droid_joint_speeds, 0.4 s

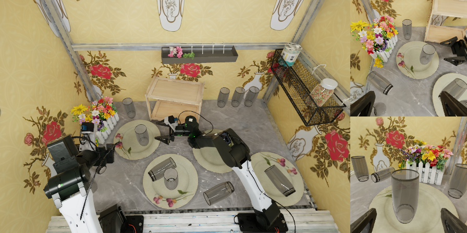R joints 36 144 92 55 -54 1, 416 154 119, 2 100 3, 100 -2 2, 90. L joints 27 46 72 -67 23 18, 209 339 319, 80 -1 -60, -2 -100 0, 91. Camera -125 61 887, 64 0 -77, -2 -100 -1

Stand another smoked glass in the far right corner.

[0.02, 0.02, 0.04, -0.01, 0.01, 0.00, 0.00, 0.02, 0.00, 0.02, -0.02, 0.01, 0.01, 0.00]
